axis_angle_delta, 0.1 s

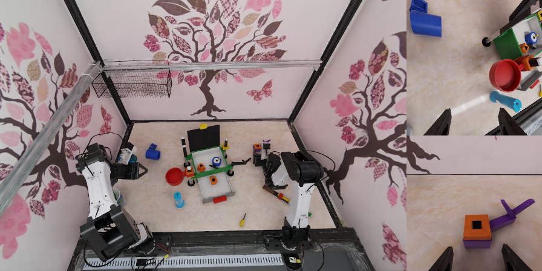R 451 -284 31, 95 5 -29, 5 -100 0, 61. L 252 335 205, 40 -46 -79, -24 -89 40, 54. Camera -125 60 888, 64 -1 -77, -3 -100 -1

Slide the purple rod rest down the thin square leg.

right position: -1.4 -0.1 1.7; rotation: -0.29 0.96 0.00 1.2; gripper: 6.2
left position: 0.0 0.0 0.0; rotation: 0.61 0.23 -0.76 0.1; gripper: 5.4
